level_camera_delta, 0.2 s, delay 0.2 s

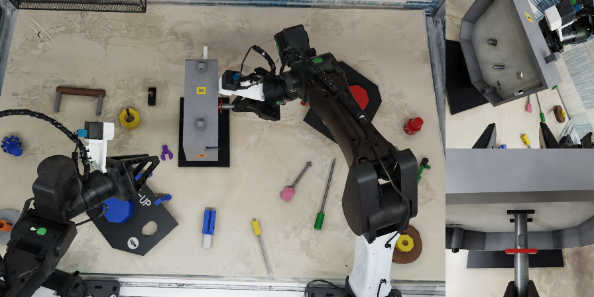R 42 867 373, -70 72 0, 0 0 100, 12. L -139 802 228, 76 34 55, 58 -75 -33, 34. Camera 1002, 1 95 30, 100 -1 0

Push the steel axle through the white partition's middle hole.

R482500500500499501498 L500500500500500500499
